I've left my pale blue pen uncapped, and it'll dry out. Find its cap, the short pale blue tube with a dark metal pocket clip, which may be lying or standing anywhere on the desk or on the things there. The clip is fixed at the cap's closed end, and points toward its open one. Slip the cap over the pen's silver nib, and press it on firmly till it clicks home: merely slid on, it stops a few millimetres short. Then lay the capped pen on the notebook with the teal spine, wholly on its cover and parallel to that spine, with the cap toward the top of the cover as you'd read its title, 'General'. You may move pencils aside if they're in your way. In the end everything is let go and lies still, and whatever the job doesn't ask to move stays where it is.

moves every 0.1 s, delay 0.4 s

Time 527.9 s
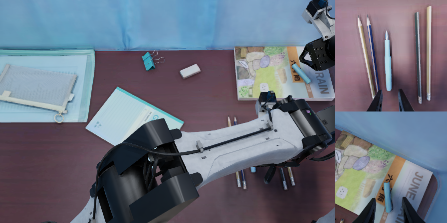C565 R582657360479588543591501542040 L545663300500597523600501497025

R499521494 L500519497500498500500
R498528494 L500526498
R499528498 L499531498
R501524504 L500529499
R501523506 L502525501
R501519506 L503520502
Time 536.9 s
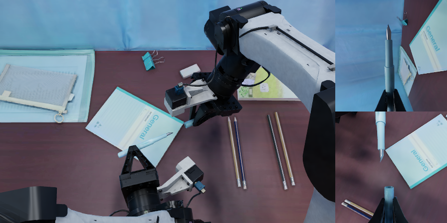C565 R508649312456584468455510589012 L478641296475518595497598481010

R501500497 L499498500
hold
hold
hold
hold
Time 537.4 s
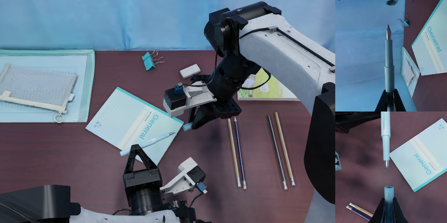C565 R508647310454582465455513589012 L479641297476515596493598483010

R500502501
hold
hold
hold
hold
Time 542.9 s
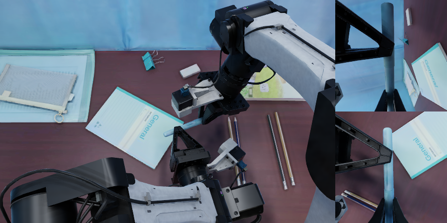C565 R514651314462588471455510589012 L500647309474513596487598483010

R479488482491502509490 L514500502499501494491
R479487482491502509490 L514500502499501494491
R479487482491502509490 L514500502499501494491
R479487482491502509490 L514500502499501494491
R479488482491501509490 L514500502499501494491
R479487482491501509490 L514500502499501494491
R479488482491501509490 L505498497499501494491
R479488482491501509490 L495497492499501494491
R479487482491501509490 L486495487499501494491
R481488484491502509490 L478494483499501494491
R486489488493502509490 L484495487499501493527
R492491494496501508490 L490498493500500491527
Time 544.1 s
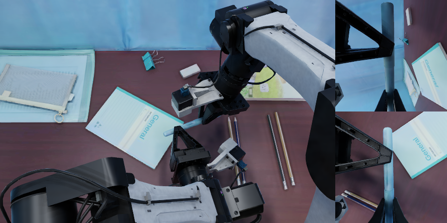C565 R513651314462588471455510589012 L499647309474513596487598483010

R497494499498501505490 L495502497499499491519
R503499505 L496505497498499495500
R505502507504500499490 L497505497498500496500
R505503507505499498490 L497505497497500497500
R505503507505499498490 L504503491497504497500
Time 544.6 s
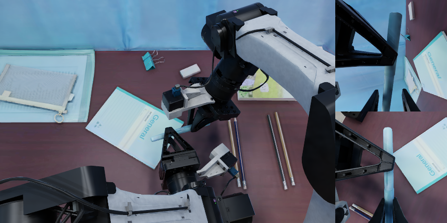C565 R507647308454580462455516588012 L495644305476512596489598485036

R504503507504499498490 L513501484497508496500
R504503506504500498490 L521502476496512497500
R503502504503500498490 L524504472496514499500
R499505504503503496490 L522508469495515501500
R495508504502506494490 L518512468495515503500
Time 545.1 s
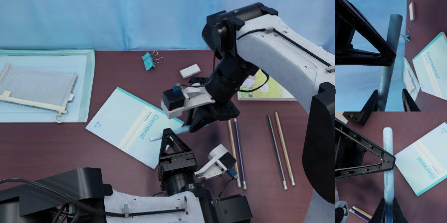C565 R507647309453580463455515588012 L496644303479513597492599485036

R491512504502510491490 L512515472495513505500
R487514504501513489490 L509517476496511507500
R483516505502516488490 L504514486497506506500
R481517508503519488490 L502511493497503505500
R479518510504523489490 L499510498497500504500
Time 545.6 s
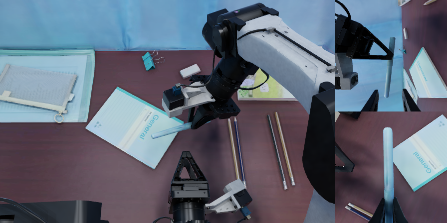C565 R507650311457584468459513590012 L504645290501515599488598486036

R477518512506525489490 L498510499497500504500
R476516514507527491490 L498509500497499504500
R474513515508528493490 L498509500497499504500
R473510516508530496490 L498508500498500504500
R472507516508530497490 L499504499
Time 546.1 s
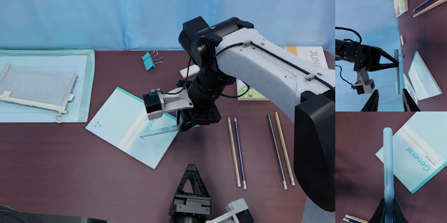C565 R501656312464590476475515596012 L506646287507515599486598486036

R471504515509530500490
R469502515509530502490
R470502513509530504490
R470498514509529506490
R471499514508527507490
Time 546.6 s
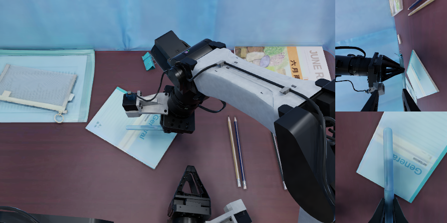C565 R492662315469595492505510599012 L505648286506517598482597484036

R472499514508525508490
R476503512507521508490
R481507510506516508490
R484508509505513507490
R486507509504510506490
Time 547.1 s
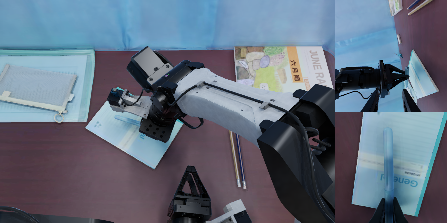C565 R483665317469595510537502593012 L505648286506518598482597484036

R487506508504507505490
R489509506503505504490
R492513504502503502490
R493515503501503502490
R493513502501502502490
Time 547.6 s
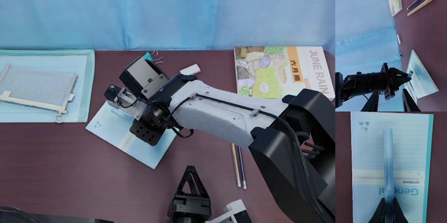C565 R479668318467593518549500587012 L505648286506518598482597484036

R493509502502502502490
R493506503502502502490
R493505503502502502490
R493505502
R494505502
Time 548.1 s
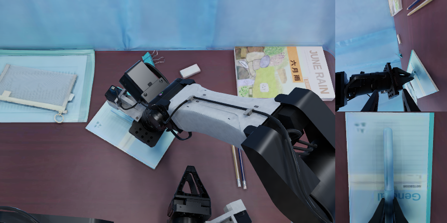C565 R479670319466592519550501586012 L505648286506518598482597484036

R495504501
R497503501
R498501501
hold
hold
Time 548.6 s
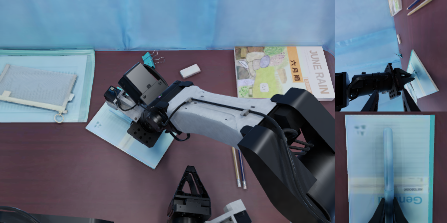C565 R478671319465592520551500586012 L505648286506518598482597484036

hold
hold
R501504499497500495490
R501507499495500491490
R501508500494500490490
